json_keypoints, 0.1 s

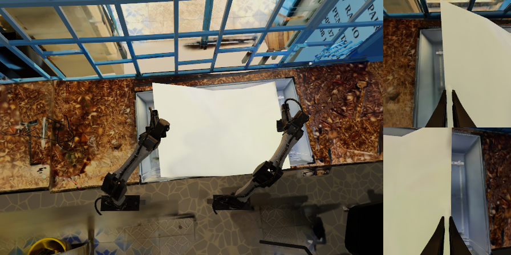R 431 -576 178, 48 -7 -87, 9 -99 14, 9. L 396 107 192, 58 1 -81, 5 -100 3, 11. Camera 13 2 1656, 25 -5 -97, 0 -100 5
{"right": {"points": [372.5, -566.8, 282.6, 429.2, -561.3, 176.0, 432.0, -590.2, 180.0]}, "left": {"points": [325.8, 106.5, 289.2, 396.8, 91.9, 192.4, 395.1, 122.7, 191.4]}}

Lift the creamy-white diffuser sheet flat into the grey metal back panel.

{"right": {"points": [394.6, -594.6, 268.5, 464.3, -592.1, 170.3, 466.6, -611.7, 173.5]}, "left": {"points": [316.8, 89.1, 267.5, 385.1, 89.5, 168.3, 383.0, 109.4, 169.0]}}
